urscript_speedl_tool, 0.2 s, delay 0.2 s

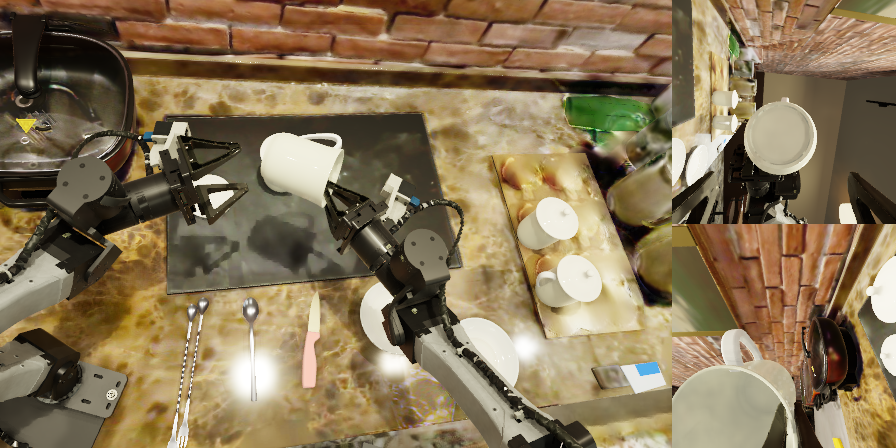R 106 593 332, -64 1 77, -1 100 -2, 8. L -28 568 333, 91 -9 41, -13 -99 7, 93. Camera 862, 18 89 41, 98 -20 0

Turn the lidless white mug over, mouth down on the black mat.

speedl(in_tool([0.000, 0.000, 0.000, 0.00, 0.00, 0.00]), a=5) # right
rq_move(255) # right
speedl(in_tool([0.001, -0.001, 0.001, 0.00, 0.00, 0.00]), a=5) # left
rq_move(0) # left
